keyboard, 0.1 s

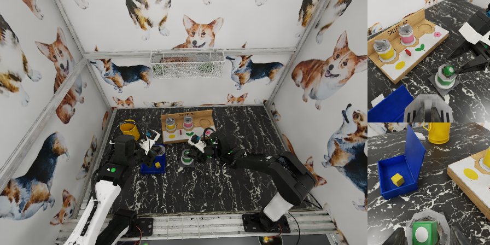R 23 759 437, -84 45 30, 34 0 94, 46. L -122 639 381, 56 52 64, 75 0 -66, 8. Camera 878, -1 77 64, 100 1 0

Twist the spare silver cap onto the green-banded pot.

L> x8
